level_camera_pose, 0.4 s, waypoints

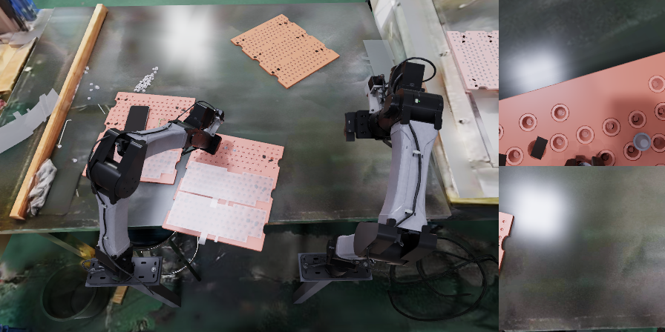R 302 626 475, 0 88 47, 100 0 1, 92. L -121 901 623, 25 86 45, 87 0 -49, 11. Camera 932, 1 86 51, 100 -1 0
R576656369500588547600500501092 L470725406525586545587500451011

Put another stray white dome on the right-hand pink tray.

R575656369 L471726406525585546588500452007
